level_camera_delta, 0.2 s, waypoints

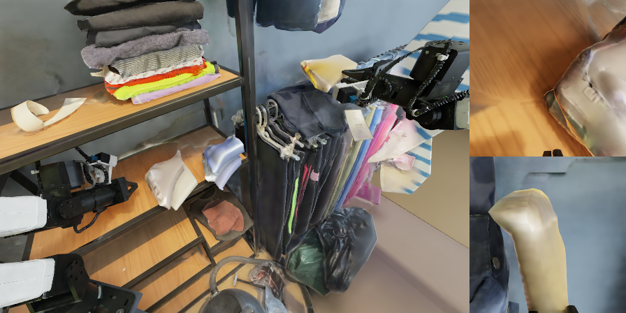R 288 212 530, -50 0 87, -1 -100 0, 18. L -367 426 371, 21 60 77, 95 -30 -3, 2. Camera 477, -7 67 74, 99 11 0

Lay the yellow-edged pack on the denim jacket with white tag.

R511508536498498500482 L500500500500500500499
